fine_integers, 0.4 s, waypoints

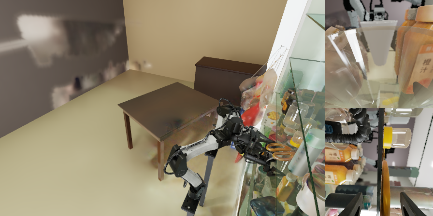R 280 -71 525, 99 11 -6, 5 3 100, 54. L 408 18 332, 100 -1 -8, -1 -100 -3, 92. Camera 129 -884 1160, -39 74 -54, 89 46 0
28033,-7136,52478,11754,13446,12490,5411,40808,1782,33189,-22992,427,-21229,9170

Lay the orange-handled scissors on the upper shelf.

23654,-10053,52866,11093,14182,13368,5482,35035,1880,34075,-22851,198,-21508,9202
